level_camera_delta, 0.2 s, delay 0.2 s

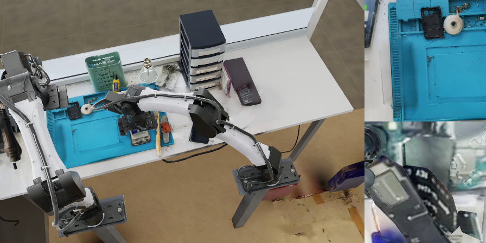R -166 1088 604, -4 99 11, 97 1 25, 91. L -396 799 539, -11 88 46, 98 2 20, 92. Camera 1106, 0 86 51, 100 0 0

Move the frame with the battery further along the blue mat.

R554415512507512505501 L556551521486499495500
